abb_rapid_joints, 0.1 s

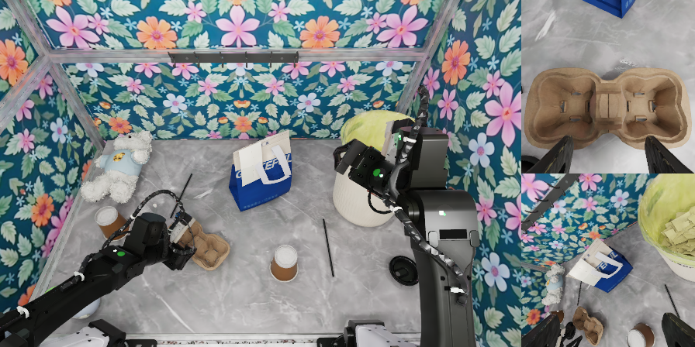R joints 0 67 102 -67 -14 33, 293 -261 417, 81 23 -54, -13 -82 -55, 91. L joints -26 65 33 -18 7 7, 264 155 90, 52 -39 -76, -59 -81 1, 66. Camera -113 -57 895, 62 -1 -78, -1 -100 0
T_ROB_R: MoveAbsJ [0.3,66.8,102.1,-66.9,-13.9,32.9], vmax, fine, tool0;
T_ROB_R: g_MoveTo 90.6;
T_ROB_L: MoveAbsJ [-25.9,64.9,33.1,-17.6,7.5,7.4], vmax, fine, tool0;
T_ROB_L: g_MoveTo 66.1;

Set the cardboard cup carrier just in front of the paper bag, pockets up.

T_ROB_L: MoveAbsJ [-26.3,66.9,32.1,-13.9,6.7,7.2], vmax, fine, tool0;
T_ROB_L: g_MoveTo 65.1;
